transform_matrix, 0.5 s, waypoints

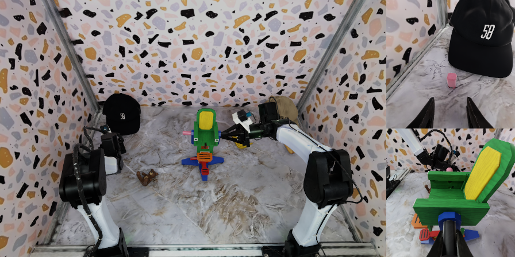R 387 -83 216, 4 96 -26, 100 -4 1, 13. L 460 424 58, 79 37 -50, 43 -90 0, 40. Camera -139 70 867, 65 -3 -76, -2 -100 3
right matrix: 0.005 0.999 0.038 0.387 0.262 -0.038 0.964 -0.083 0.965 0.005 -0.262 0.216; gripper: 0.013
left matrix: 0.447 0.426 0.787 0.460 0.214 -0.905 0.368 0.424 0.869 0.004 -0.495 0.058; gripper: 0.040

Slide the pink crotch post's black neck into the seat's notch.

right matrix: 0.006 0.999 0.037 0.387 0.262 -0.037 0.964 -0.082 0.965 0.004 -0.262 0.216; gripper: 0.000
left matrix: 0.469 0.285 0.836 0.482 0.131 -0.959 0.253 0.429 0.873 -0.009 -0.487 0.047
